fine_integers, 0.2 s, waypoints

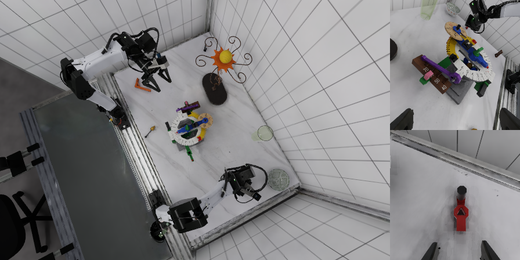R 467 -419 42, 30 -63 -71, -90 -43 -1, 45. L 318 232 245, 28 -86 -42, -74 -48 47, 90. Camera 297 -149 976, 8 16 -98, 89 -45 0
46743,-41914,4159,21836,-13893,8977,4531,31802,23247,24495,19805,-7281,8390,9016

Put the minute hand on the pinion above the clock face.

46776,-42449,4742,21585,-13965,9052,4560,31813,23251,24514,19803,-7296,8391,8978
